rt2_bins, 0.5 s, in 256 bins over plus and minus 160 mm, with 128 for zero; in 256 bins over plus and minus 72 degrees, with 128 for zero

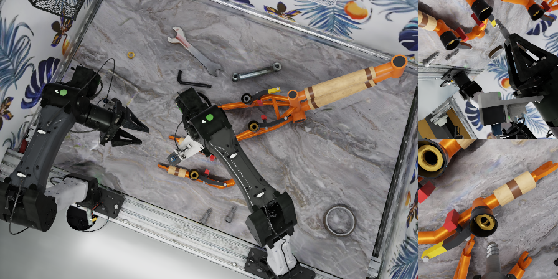R 260 31 143, 9 7 -99, 51 85 11, 20. L 193 182 226, 8 -86 -51, 77 -27 58, 39. Camera 15 -73 1181, 23 8 -97, 35 -94 0

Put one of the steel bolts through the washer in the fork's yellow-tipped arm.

0 128 128 128 128 128 128 255 128 129 128 128 128 128 147
